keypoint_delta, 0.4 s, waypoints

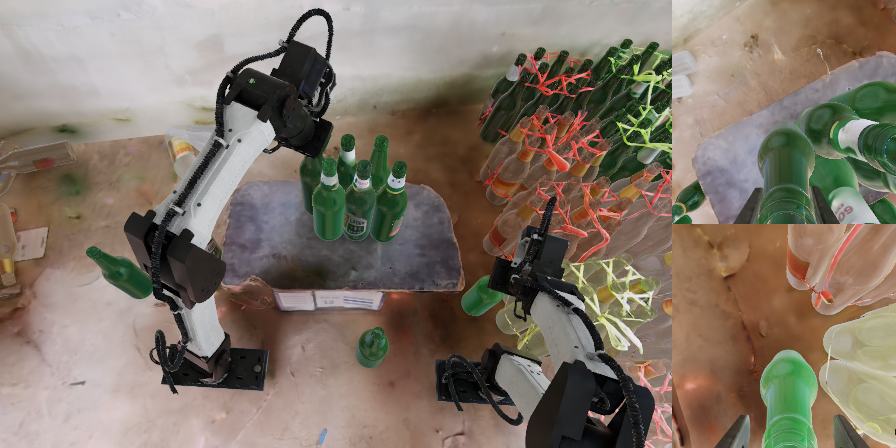R 385 849 303, 14 88 45, 95 0 -31, 52. L -45 616 491, 20 89 40, 89 1 -46, 29. Camera 871, 0 89 45, 100 0 0

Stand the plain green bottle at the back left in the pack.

R500500500497501501505500498 L500503500474500511525500485
